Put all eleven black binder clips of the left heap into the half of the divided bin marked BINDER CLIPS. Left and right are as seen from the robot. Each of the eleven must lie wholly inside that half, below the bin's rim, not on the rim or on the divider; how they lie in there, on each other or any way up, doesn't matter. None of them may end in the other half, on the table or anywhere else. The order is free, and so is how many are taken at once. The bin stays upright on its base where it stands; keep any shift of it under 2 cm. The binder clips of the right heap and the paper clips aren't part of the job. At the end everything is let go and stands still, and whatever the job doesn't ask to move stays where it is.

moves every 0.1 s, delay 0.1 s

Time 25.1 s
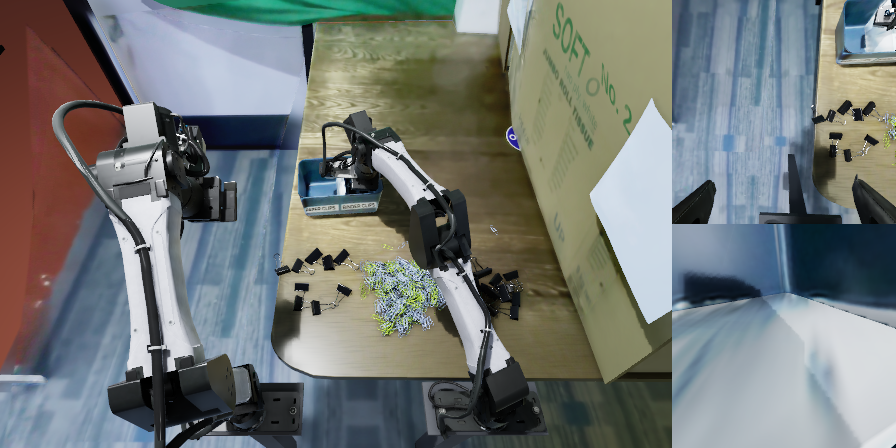C555 R514710430495591541504459591046 L441641356497587549600501503092

R499493501
R499493502
R499481503503500501500
R498469504505500502500
R497448505509500504500
R496429507513500506500
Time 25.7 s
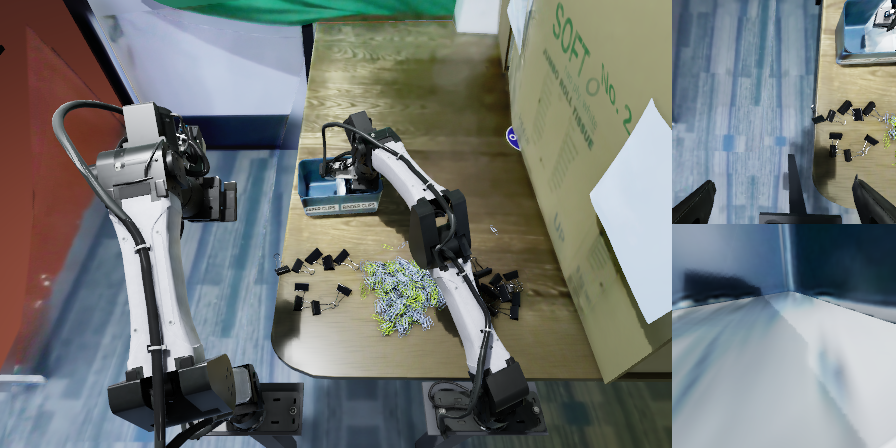C555 R515710430495591541504459591046 L441641356497587549600501503092

R494405503516501509500
R492391498518502511500
R475413476509508516504
R460443455499513521500
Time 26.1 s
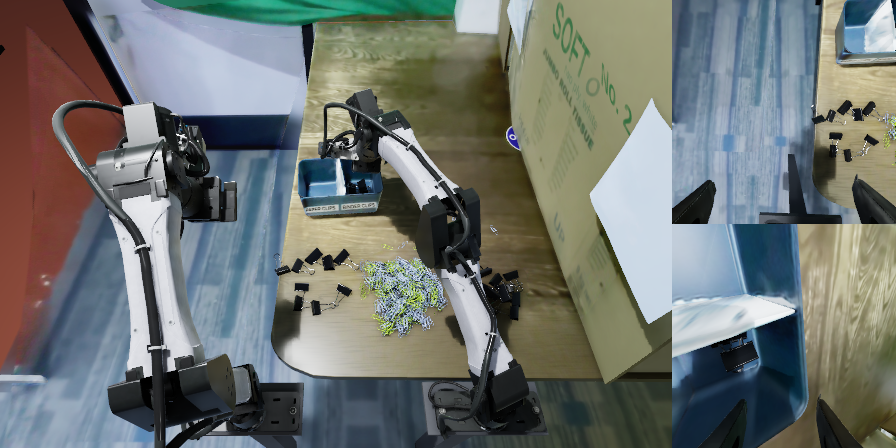C555 R514688431490584553508448585046 L441641356497587549600501503092

R446481438488517523507
R440504429482520524505
R447515429479523522500
R456516431478525520500
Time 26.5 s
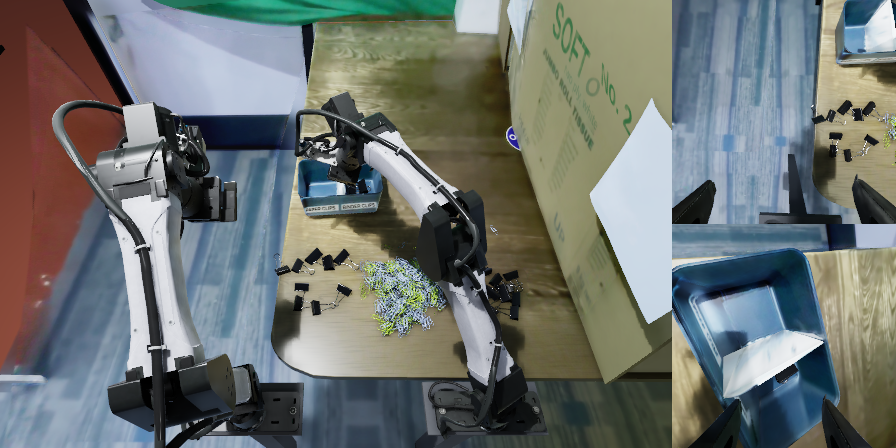C555 R498684413483587546527460587053 L441641356497587549600501503092

R464519434478527516500
R468522434478527513500
R475525438479526509500
R480526441481524506500
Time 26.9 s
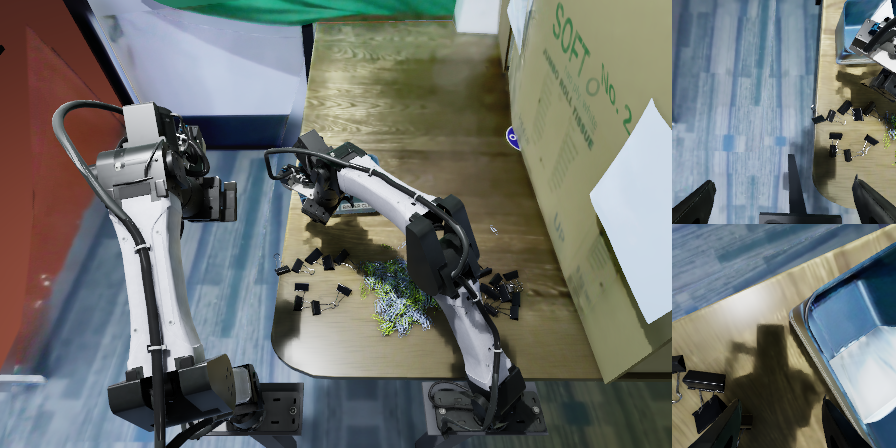C555 R487697392483594528550484585053 L441641356497587549600501503092

R487517458486519505500
R491509473491514504500
R494503487495510503500
R496503492496506502500
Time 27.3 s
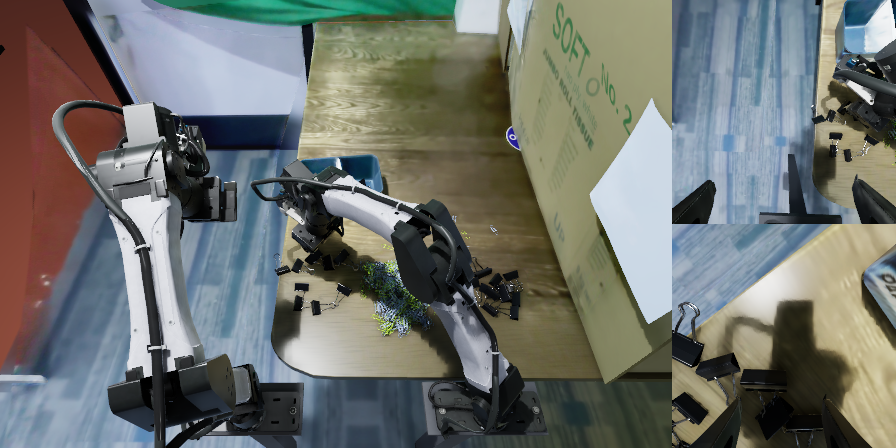C555 R483707379486598516564496577053 L441641356497587549600501503092

R495502493497504502500
R495502493498502501500
R496502493
R496502493
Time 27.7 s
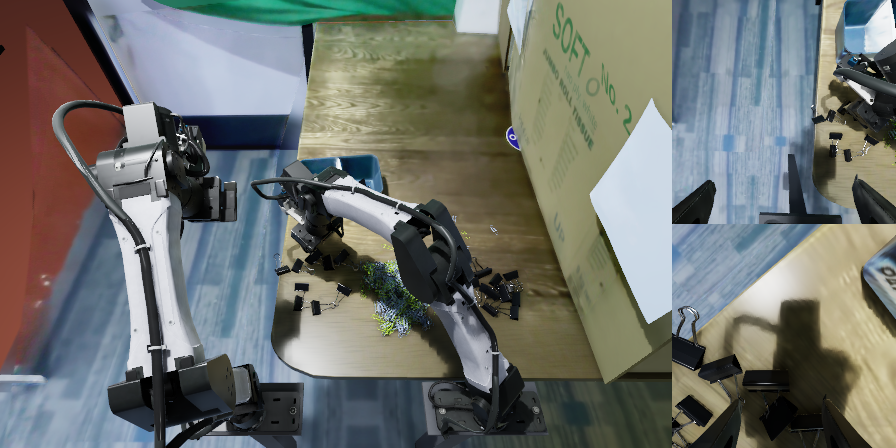C555 R483707379485598516567498575053 L441641356497587549600501503092

R496502493
R496502493
R496501494
R498500497
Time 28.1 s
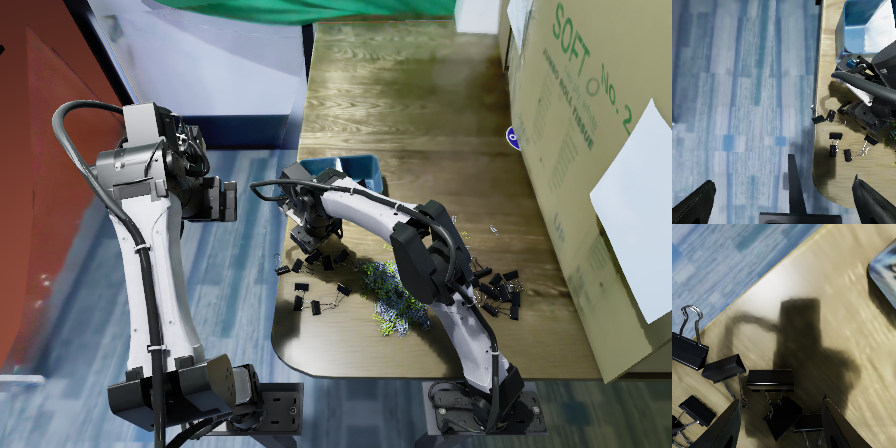C555 R483707378486598515567498574053 L441641356497587549600501503092

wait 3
R500508498498500499500
R500516496497500497500
R501522495496500496500
R502528495495500495500
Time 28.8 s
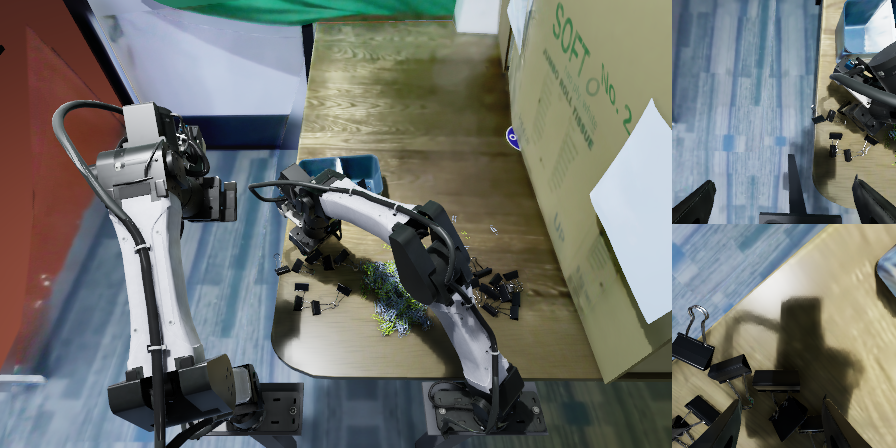C555 R482708377485598514567500574053 L441641356497587549600501503092

R503529495495500495500
R504526496496500495500
R503518497497499497500
R502513498498499498500
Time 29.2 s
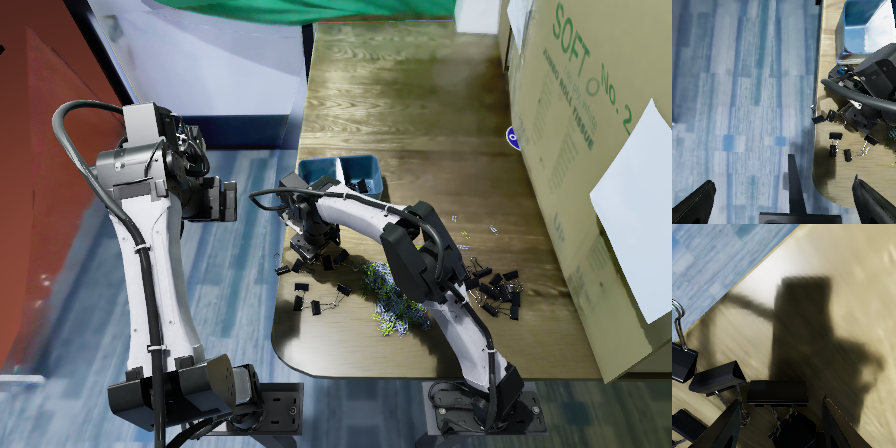C555 R483715376489599510567500574053 L441641356497587549600501503092

R501510498
R501509499
R501509499
R501509499
R501508499
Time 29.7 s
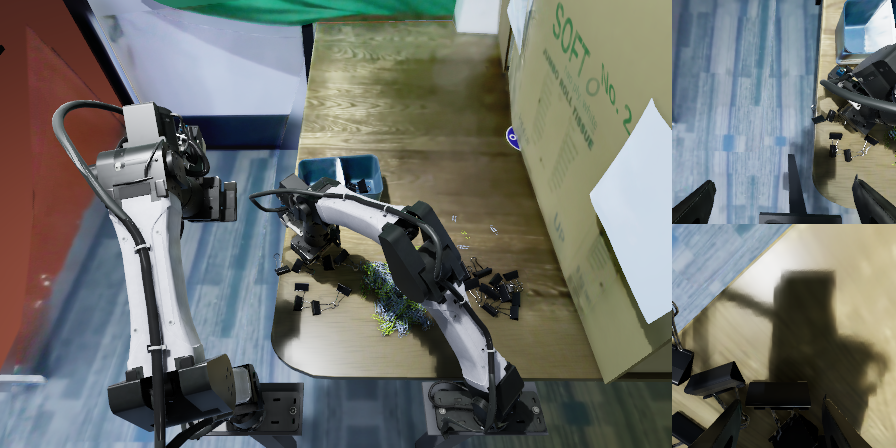C555 R483716375490599509567500574053 L441641356497587549600501503092

R500505500
hold
hold
hold
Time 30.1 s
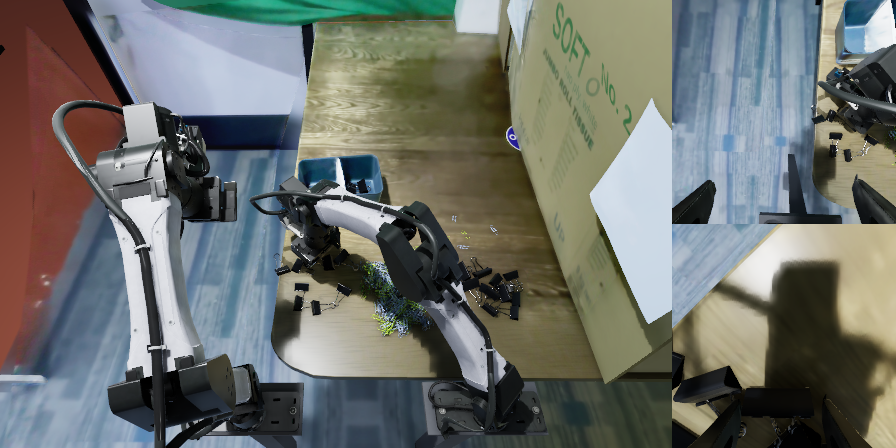C555 R483718375491599508567500574053 L441641356497587549600501503092

hold
R500499500500500500463
R500499500500500500463
R500499500500500500477
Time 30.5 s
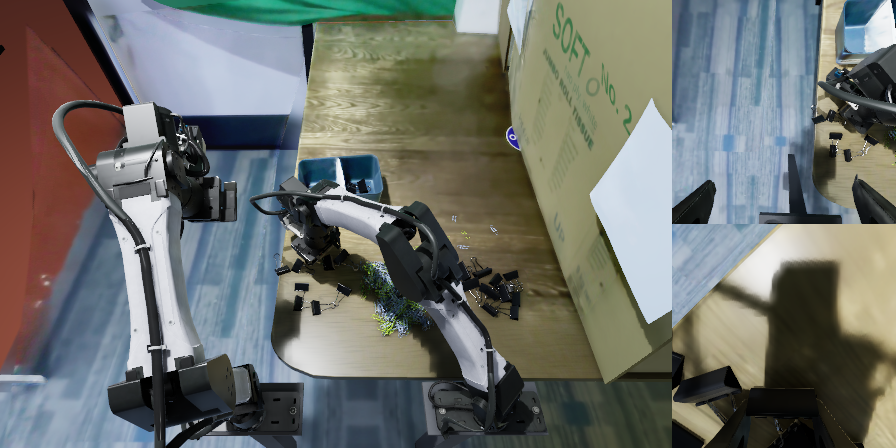C555 R483718375491599508567500574040 L441641356497587549600501503092

R500499501500500500477
R499499501500500500477
R498487502502500502490
R495474504505500504490
R493451508508499508490
R491429512512499512490
R493408529518492516490
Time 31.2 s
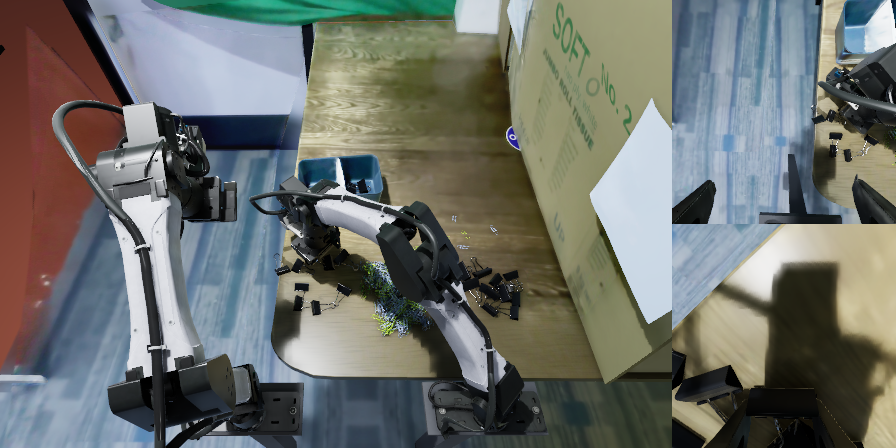C555 R483716375490599509567500574040 L441641356497587549600501503092

R497396543522486518490
R506404560526477514490
R518416571528472510490
R529434575529468503490
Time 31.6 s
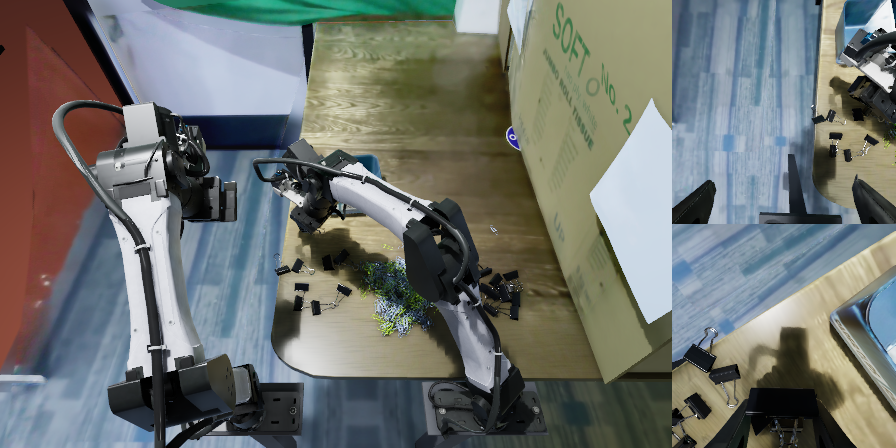C555 R482693388473593525555494583040 L441641356497587549600501503092

R532446575530464499490
R537468573530463493490
R542489570528462488490
R540510559522466486490
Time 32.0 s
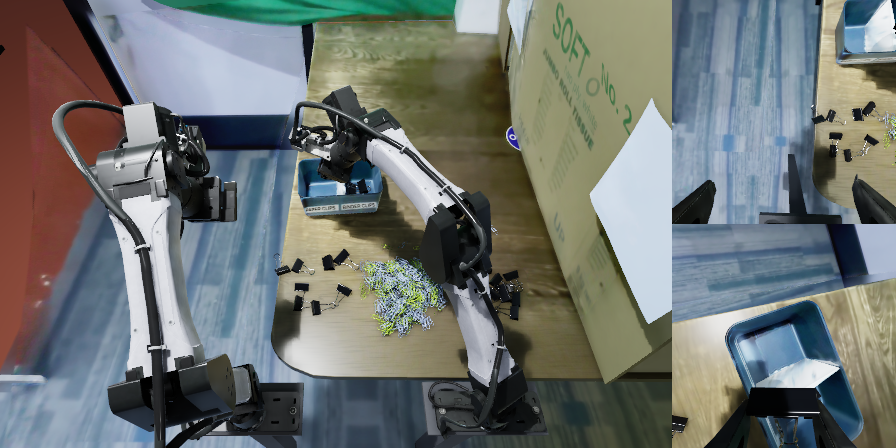C555 R494677414463583542528467590040 L441641356497587549600501503092

R536520550518470487490
R521527529510479490490
R510528515504486494490
R502513507502492498490
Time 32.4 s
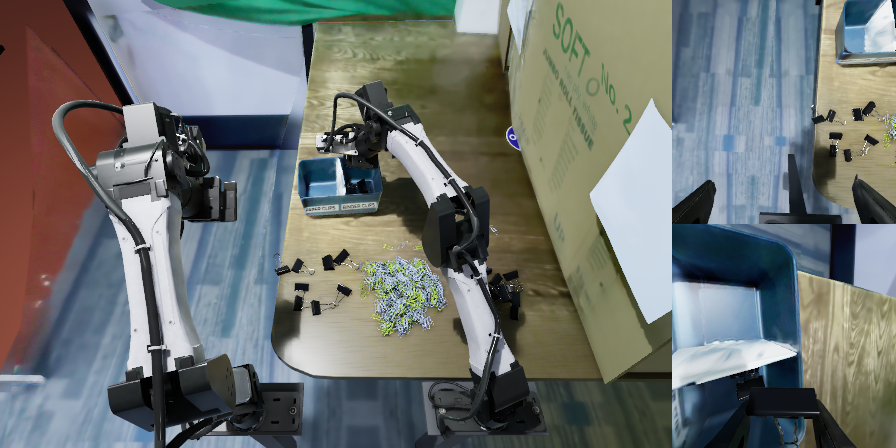C555 R506687428463583543499454589040 L441641356497587549600501503092

R501500504502496500490
R500492504502498501490
R500489504503499502490
R501491503
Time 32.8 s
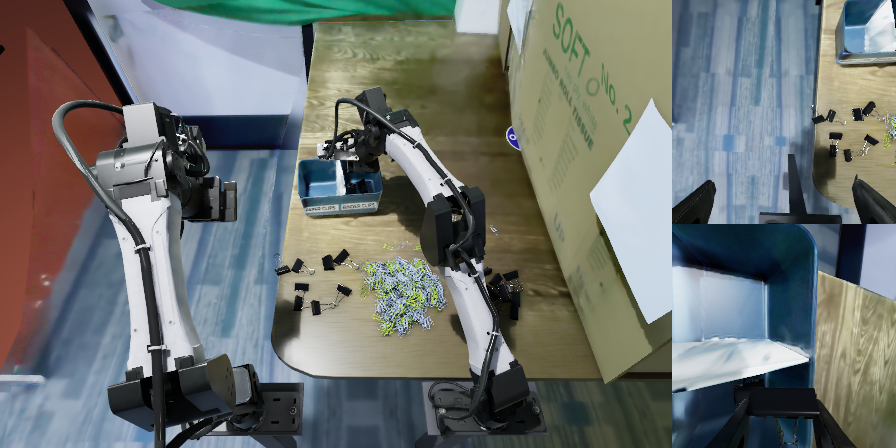C555 R505691429463583541493454588040 L441641356497587549600501503092

R502493502
R502495500
R502495500
R503495501
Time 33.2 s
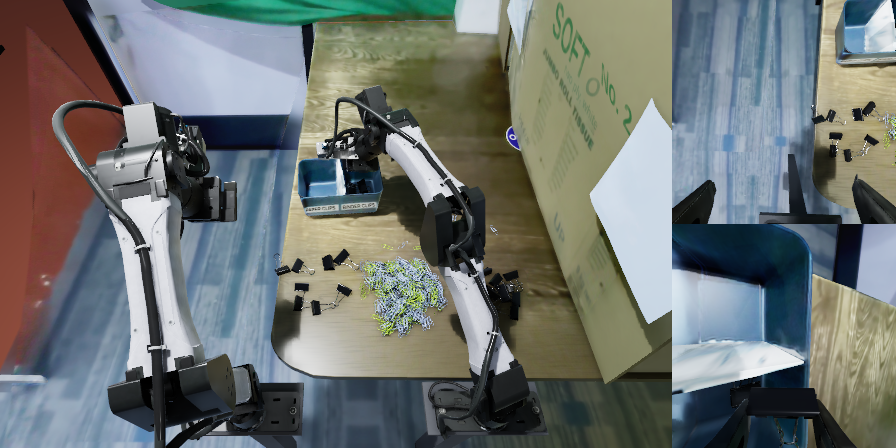C555 R505690429462583541493453588040 L441641356497587549600501503092

R503495501
R503494501
R502494501
R501493501
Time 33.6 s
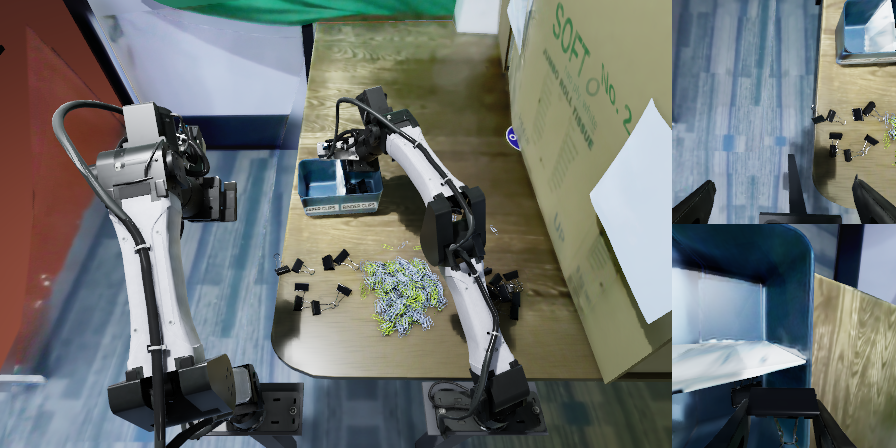C555 R505691429462583541493453588040 L441641356497587549600501503092

R500493500
R500493500
R500503500499500499490
R501514500497500499490
R501526500495500498490
R501537501494500497490
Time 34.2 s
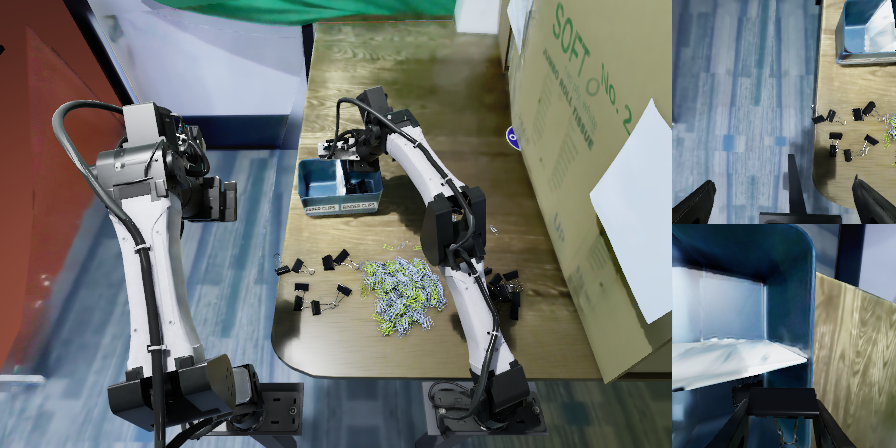C555 R506691429462583541493454588040 L441641356497587549600501503092

R501546500492500497490
R501553499491500496490
R501552498491500496507
R501547498492500496500
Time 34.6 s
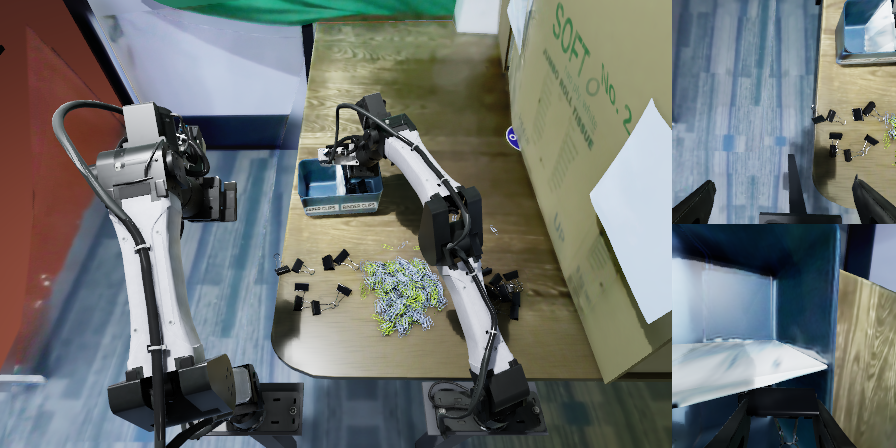C555 R506698429463585537492458590040 L441641356497587549600501503092

R501537498494500497500
R500529499495500498500
R500524499496500498500
R500523499496500498500
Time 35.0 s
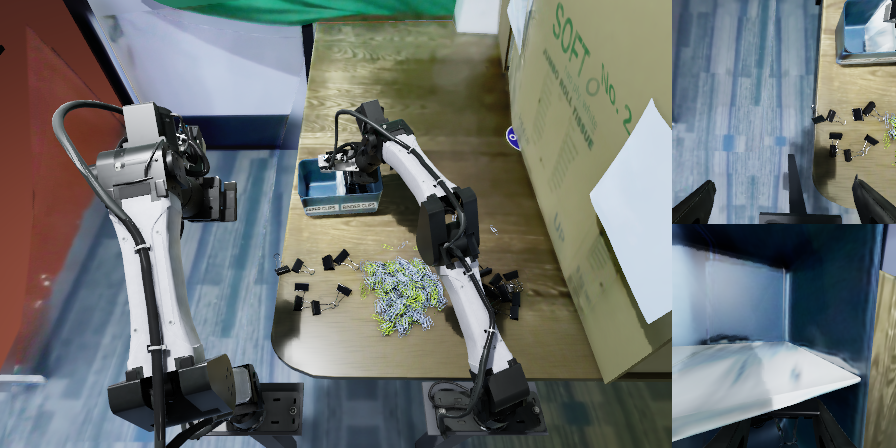C555 R506703428464587534492460591041 L441641356497587549600501503092

R501523499496500498500
R501524499496500498500
R501522499496500498500
R500514499
R500504501500500500514
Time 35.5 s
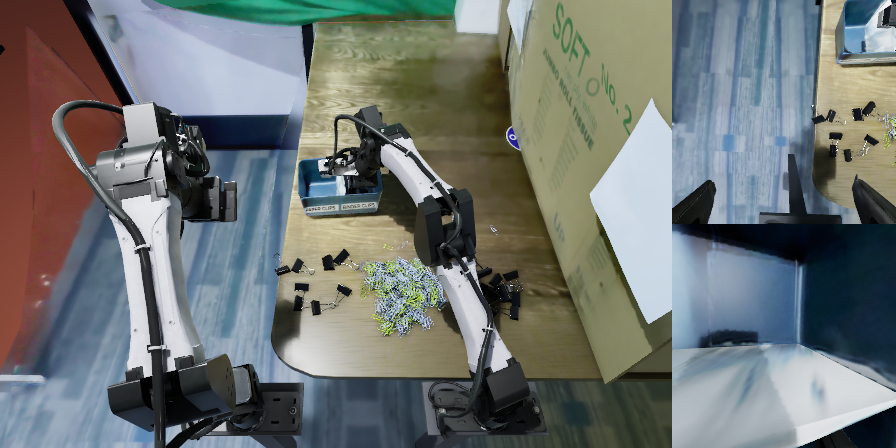C555 R506709428465589531491464593041 L441641356497587549600501503092

R500496501501500500505
R499496501
R500496501
R500496501
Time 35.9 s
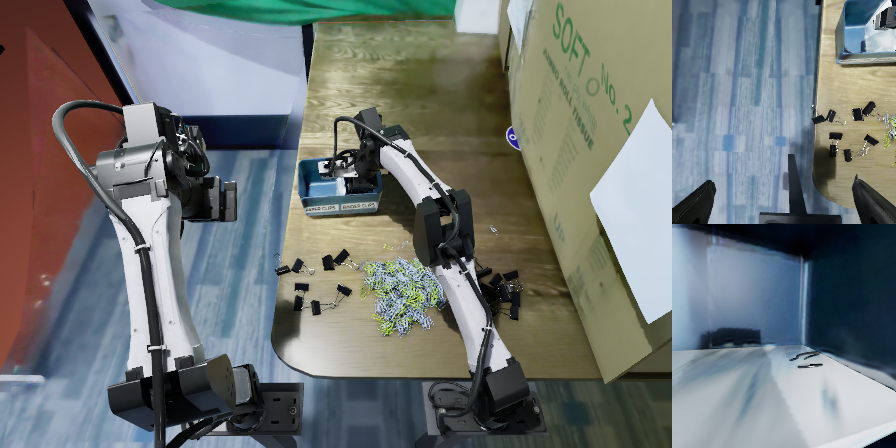C555 R506709428466589531491464593046 L441641356497587549600501503092

R500498500
hold
R500485501503500501500
R499474502505500502500
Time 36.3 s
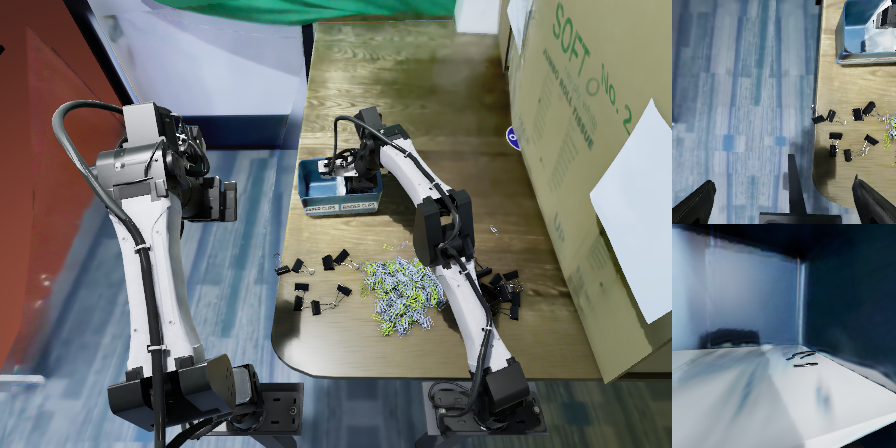C555 R506709428465589531491464593046 L441641356497587549600501503092

R499452503508500503500
R499430503512500505500
R494408498515501507500
R489395491515503509500
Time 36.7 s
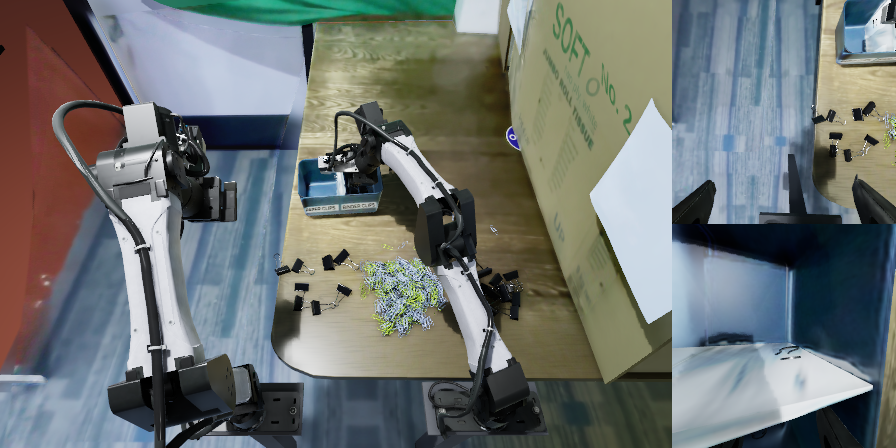C555 R506701429464586535492460591046 L441641356497587549600501503092

R472422469505508509500
R456457449493512509500
R443493432482515507505
R442512427477518506505
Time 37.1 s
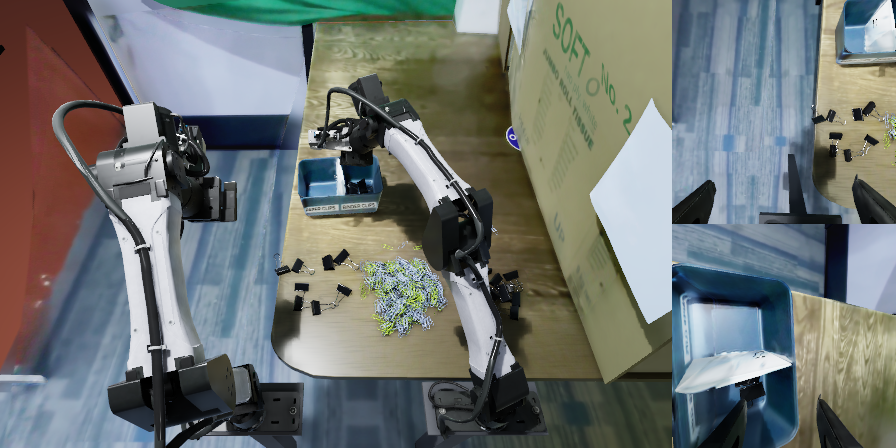C555 R497678421459581543501454589047 L441641356497587549600501503092

R455522427476521502505
R465522430477524500500
R472524431479525498500
R476527431481525496500
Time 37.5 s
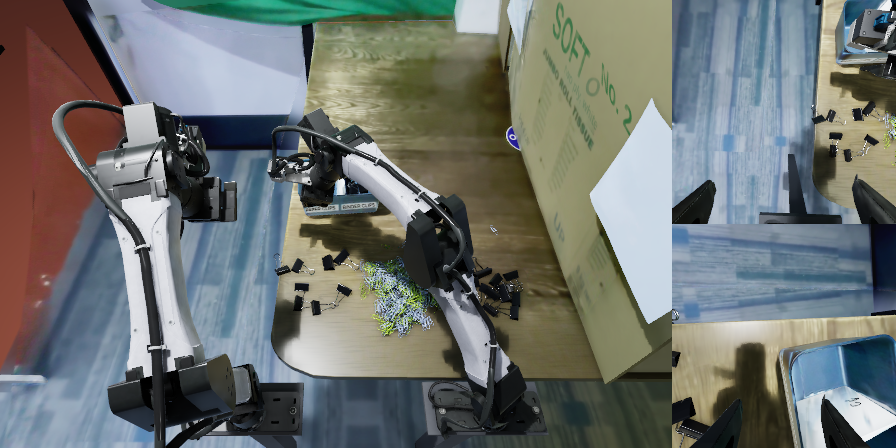C555 R479689398464590526514478596052 L441641356497587549600501503092

R484530435483523493500
R489532440485522492500
R496524458490518493500
R501518473493514494500
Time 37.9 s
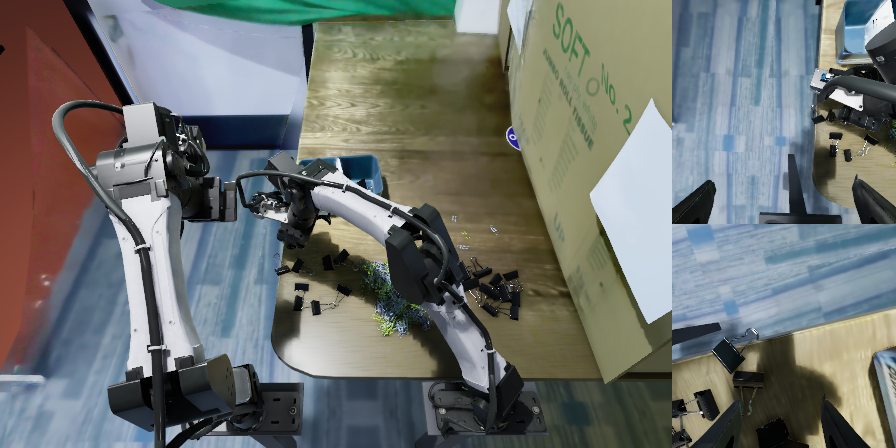C555 R471701377475596513530495595052 L441641356497587549600501503092

R505513486496510495500
R507517490497507495500
R506516491497504495500
R505513492498502496500
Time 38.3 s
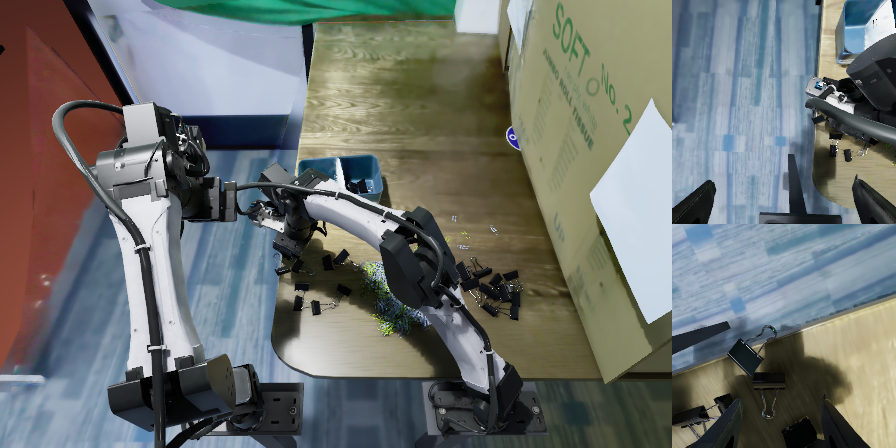C555 R471704373479597511539498592052 L441641356497587549600501503092

R503511493498502497500
R503511493498501497500
R503511493498501497500
R503511493499501497500
R503510493499501497500
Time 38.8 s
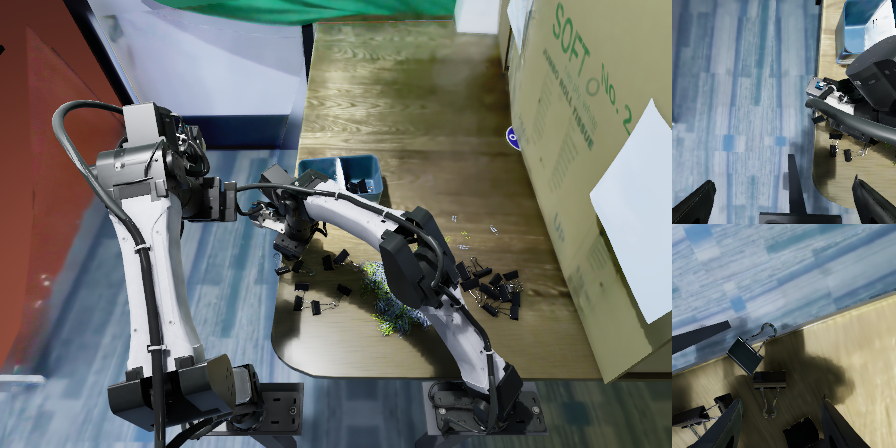C555 R472705373480597511540498592052 L441641356497587549600501503092

R501507496
R499502499
hold
hold
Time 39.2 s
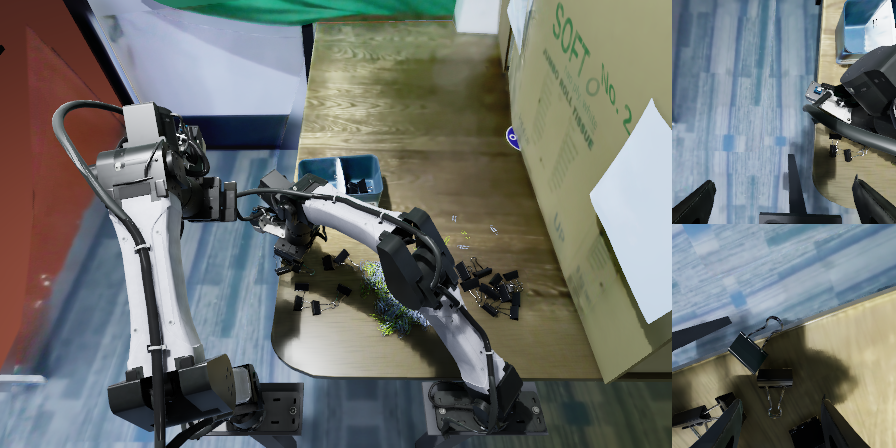C555 R472707371482598510540498592052 L441641356497587549600501503092

hold
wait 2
R500508499499498498500
R501516497498497497500
R502523496497497496500
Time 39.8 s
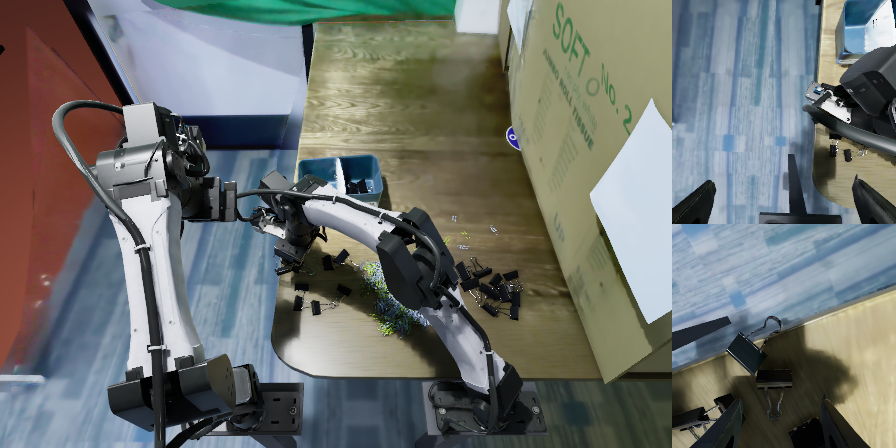C555 R472708371482598510540498592052 L441641356497587549600501503092

R503525496496497495500
R503524497496497496500
R503522497497497496500
R502513498498497498500
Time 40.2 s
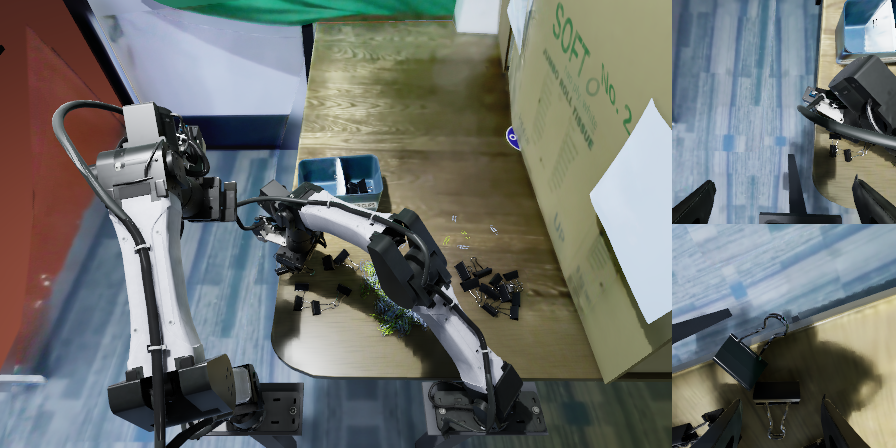C555 R473715370487599506540500592052 L441641356497587549600501503092

R501506499
R500503500
R500503500
R500503500
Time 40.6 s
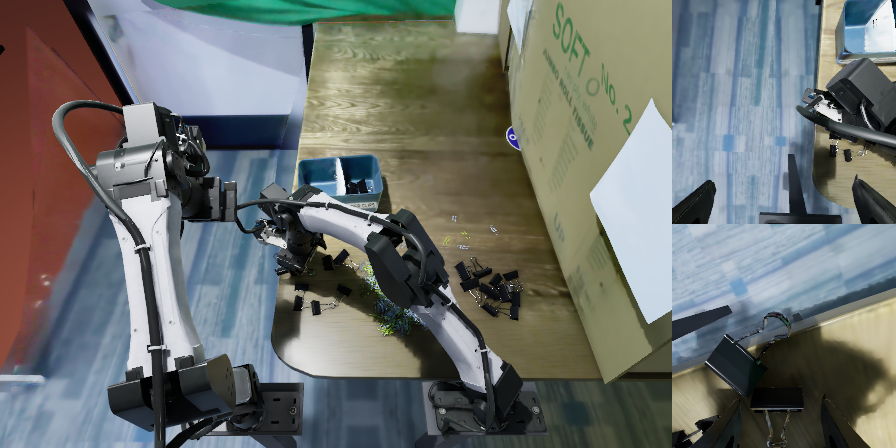C555 R474717370488599505539500592052 L441641356497587549600501503092

R500503500
hold
hold
hold
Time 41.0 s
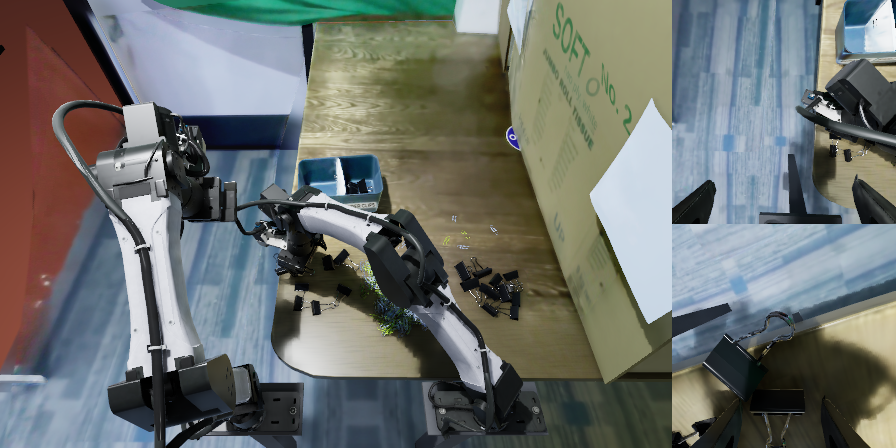C555 R474718370488599504538500593052 L441641356497587549600501503092

hold
R500500500500501500464
R500500500500501500464
R500500501500501500483
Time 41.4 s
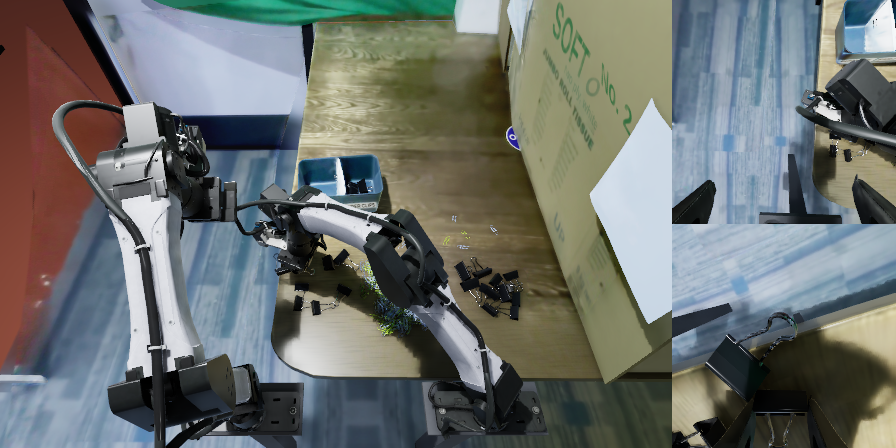C555 R474718369488599504537501593033 L441641356497587549600501503092

R500500501500501500485
R500500501500501500485
R500499501500500500485
R500486505502501502490
R499473509504502505490
R504448515508502508490
R508423520511503512490
R514404539518499515490
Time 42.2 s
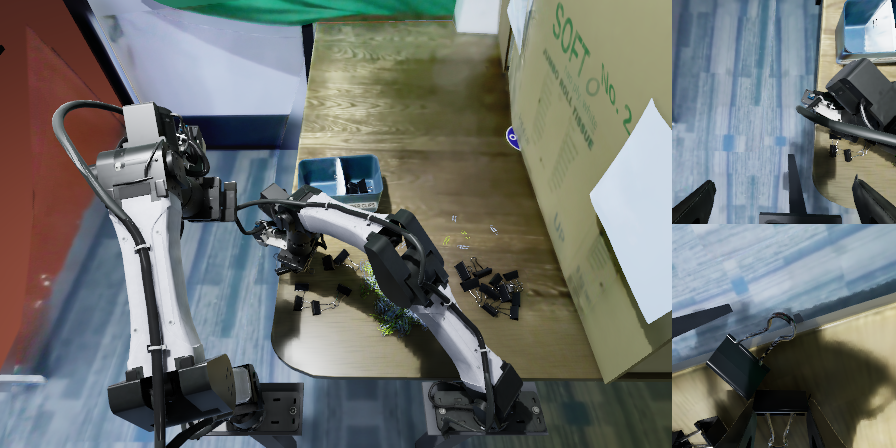C555 R474716370487599505538500593032 L441641356497587549600501503092

R519397555522495516490
R526412568525490511490
R529425575527486507490
R536438577528484502490
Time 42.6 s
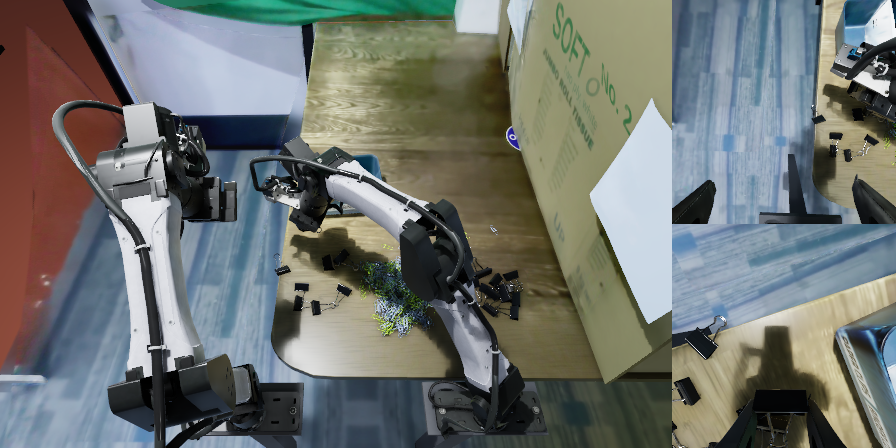C555 R480693388474594523536488592032 L441641356497587549600501503092

R540446578528483498490
R547464577526483493490
R552481575524483488490
R551504564518484486490
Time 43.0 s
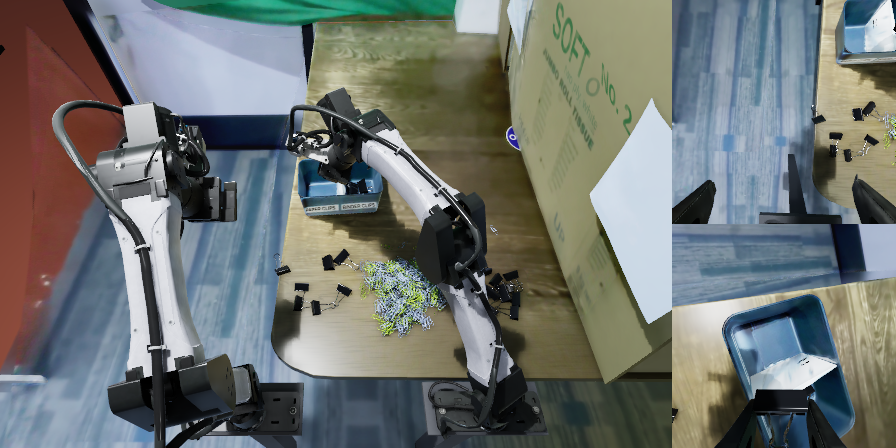C555 R495678414470585544524462589032 L441641356497587549600501503092

R547516555514485485490
R530524534507489488490
R515527519502491491490
R504514508501494495490
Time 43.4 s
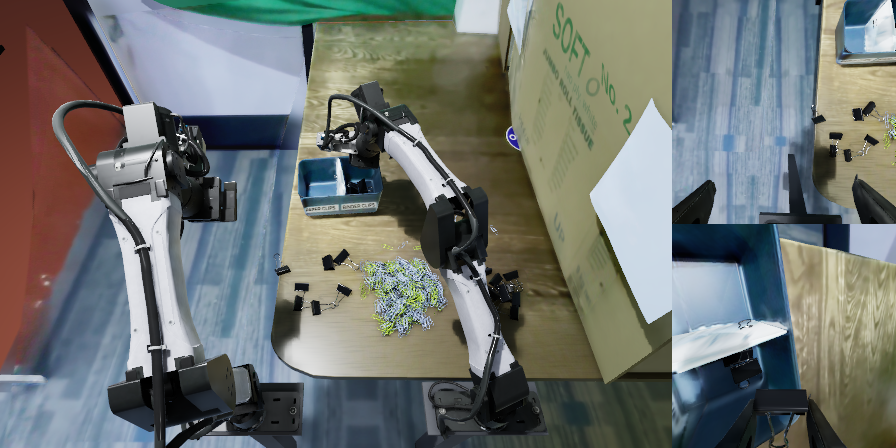C555 R510688430477584548508452587032 L441641356497587549600501503092

R500499504502497498490
R500488502503498500490
R500484503503499501490
R500485502503499501490
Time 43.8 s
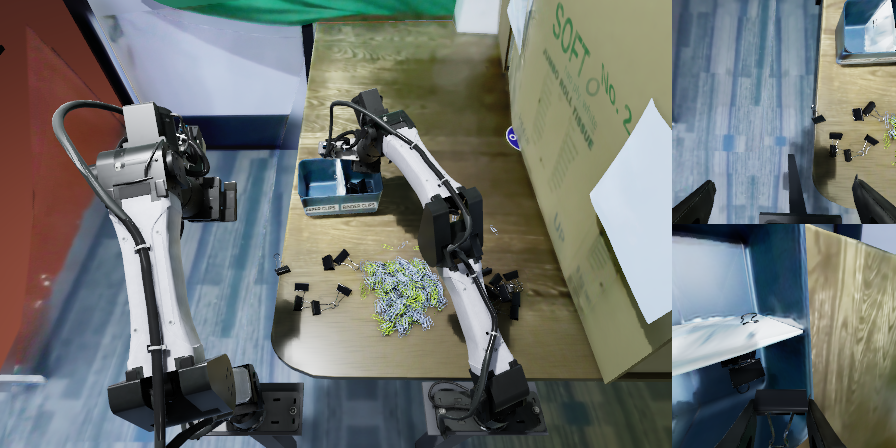C555 R511693431478586546504453588032 L441641356497587549600501503092

R499486501
R500491500
R500491500
R500491500
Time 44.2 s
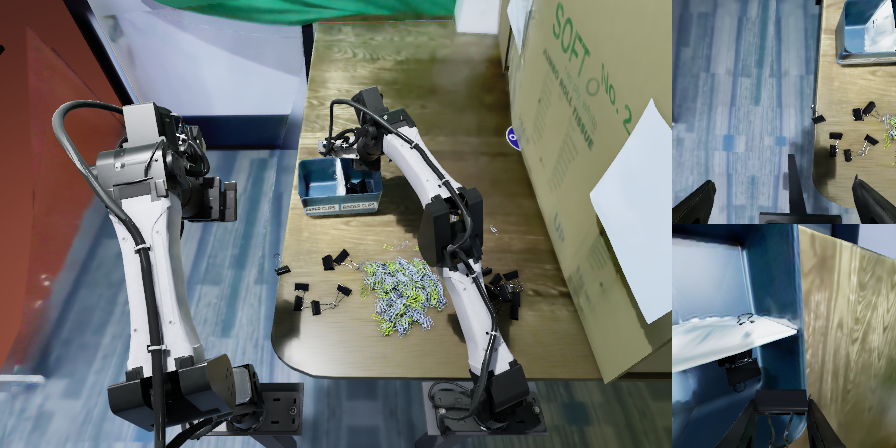C555 R511692431478585547503452588032 L441641356497587549600501503092

R499491500
R499491500
R499491500
R500491500
R500492500
R499492500
R499492500
R499492500
R500494499
R500497499
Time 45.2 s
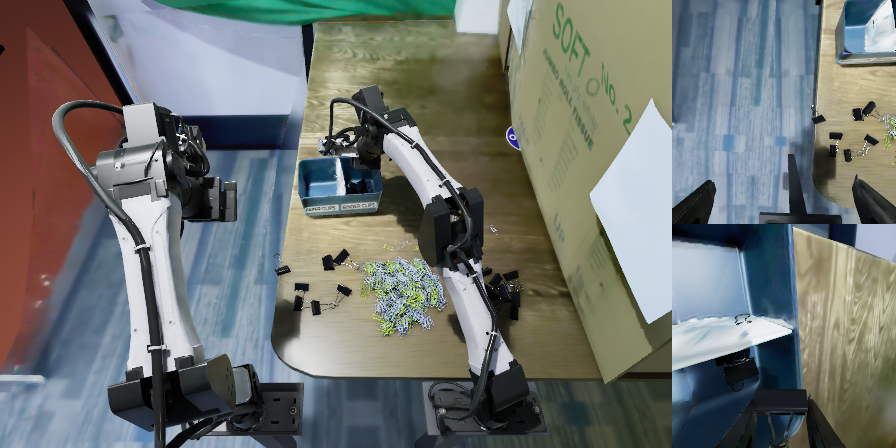C555 R510690431477585548503451587032 L441641356497587549600501503092

hold
R500505499
R500508499
R500508499
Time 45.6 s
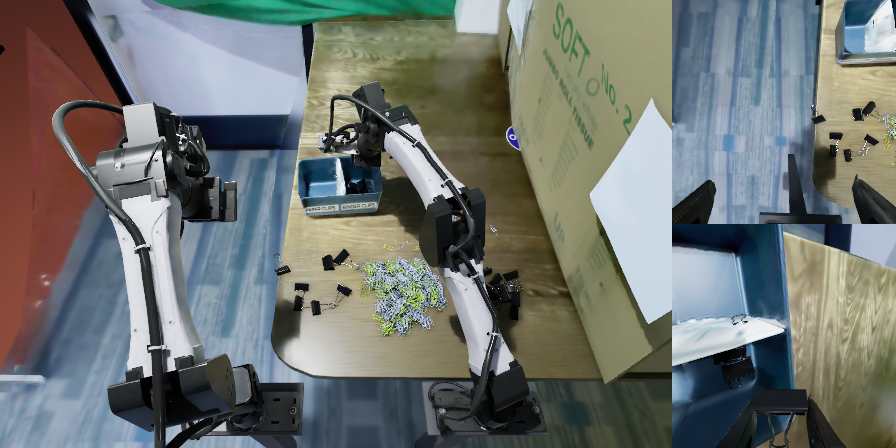C555 R510688431477584549503450586032 L441641356497587549600501503092

R500517499497500498490
R500527499495500498490
R501538499493501497490
R501549499491501496490
R502558498490501496505
R502561498490501495500
R502555497490501496507
R502553497491501496500
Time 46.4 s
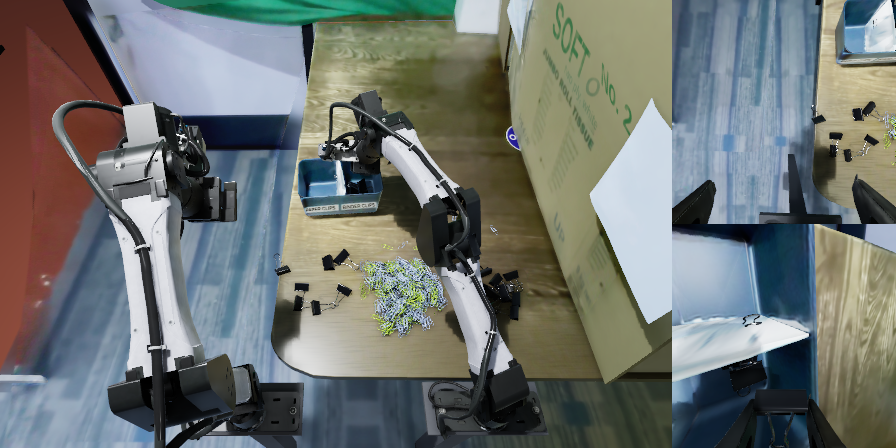C555 R510696431479587545502455589032 L441641356497587549600501503092

R502545498492501497500
R502534498494501497500
R501527499496501498500
R501523500496501498500
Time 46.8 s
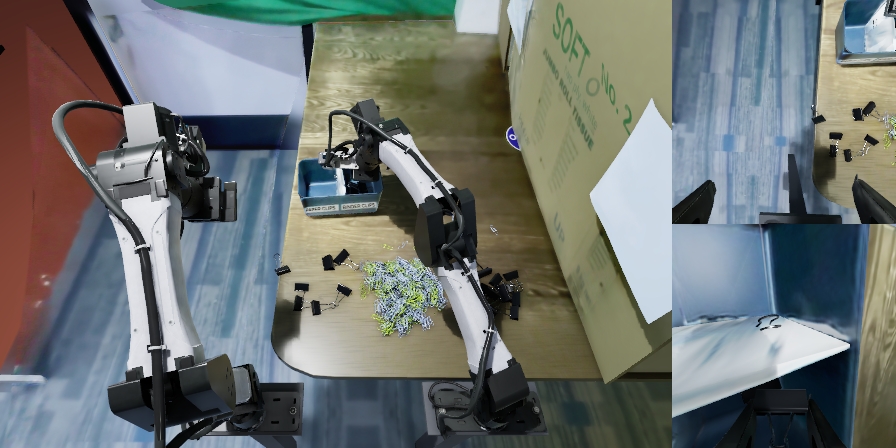C555 R511702430480589541501458591032 L441641356497587549600501503092

R501523500496501498500
R501523500497501499500
R501522499497501499500
R501516498497501499500
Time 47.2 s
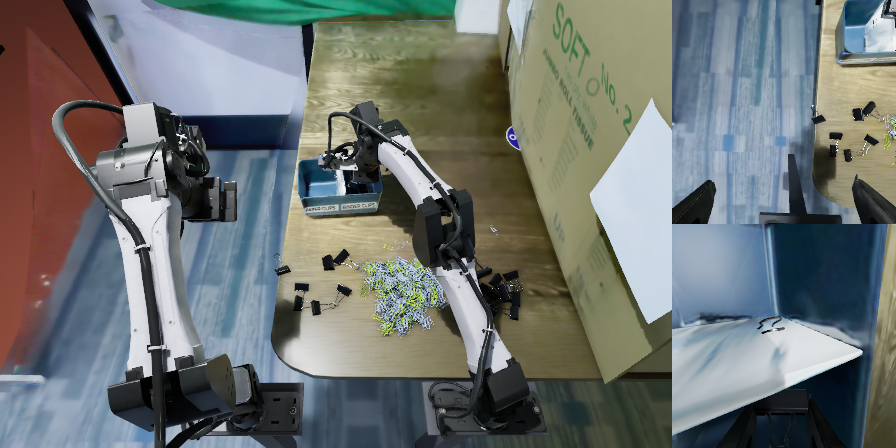C555 R511705430480589540501459591032 L441641356497587549600501503092

R501511498498501499514
R501507499499501499505
hold
hold
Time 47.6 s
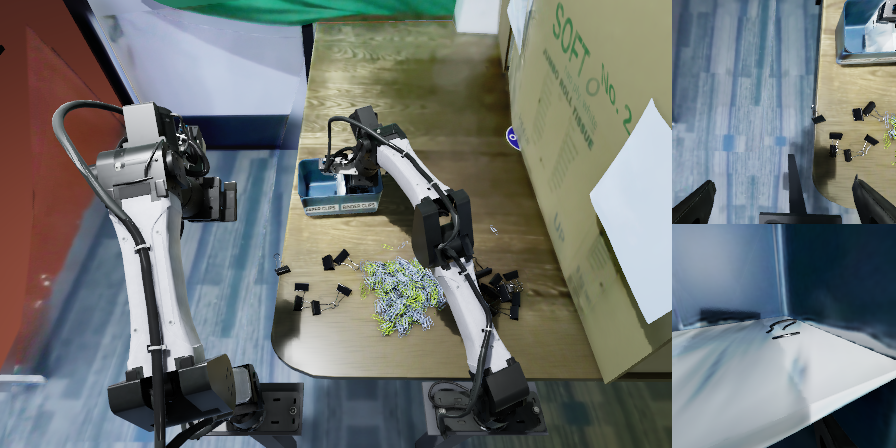C555 R511708430481590538502461592039 L441641356497587549600501503092

hold
hold
R501498500
R500483502503500501500
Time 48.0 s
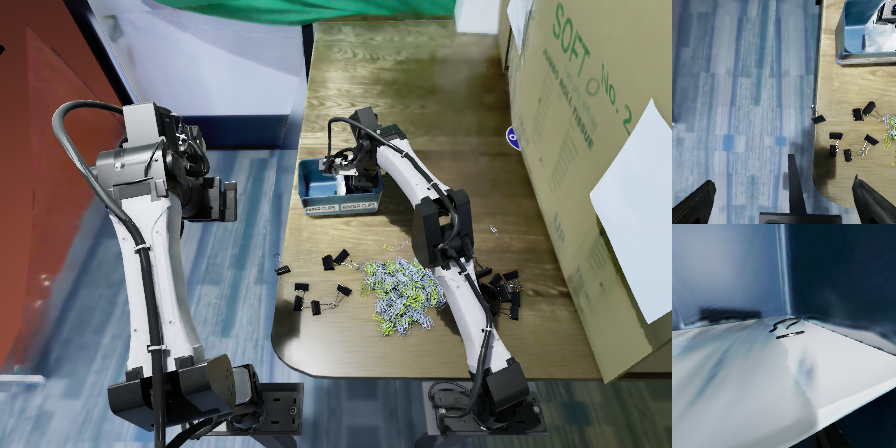C555 R511709430482591538502462592038 L441641356497587549600501503092

R499468504505500502500
R499443505510500504500
R497418507515499507500
R487399497515504511500
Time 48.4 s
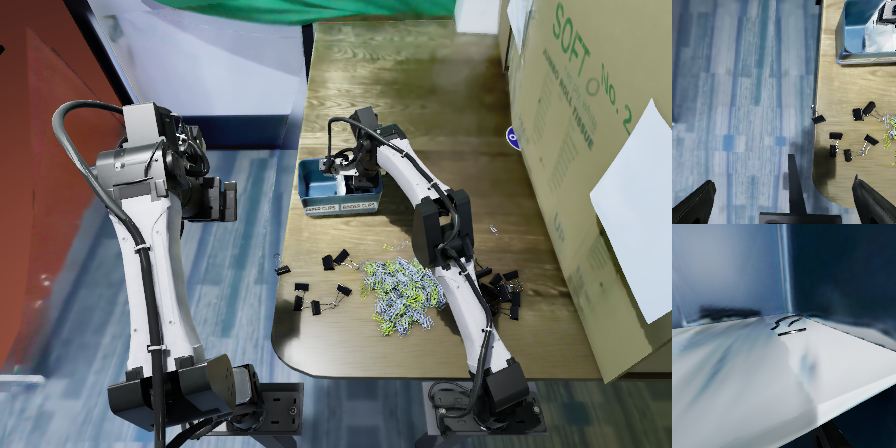C555 R511707430482590539502461592038 L441641356497587549600501503092

R476391485513509515500
R458420464502519519508
R440454445490526522508
R434487433480532523510
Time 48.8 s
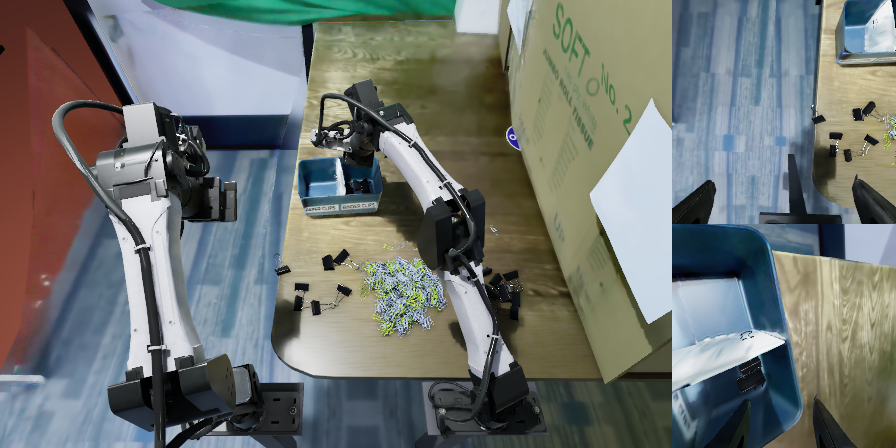C555 R503682426475583550517453587043 L441641356497587549600501503092

R437503430476537522506
R448508430475541519506
R455504432476544517500
R461506432478545513500
